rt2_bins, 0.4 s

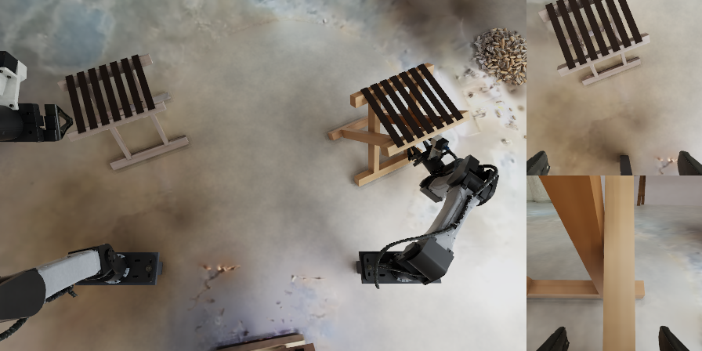R 462 -591 123, 89 45 -4, 45 -89 -1, 66. L 276 424 617, 49 1 -87, 1 -100 -1, 93. Camera 0 -2 1138, 30 -1 -95, 0 -100 1

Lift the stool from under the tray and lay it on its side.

0 137 132 128 129 127 128 77 128 128 128 128 128 128 0
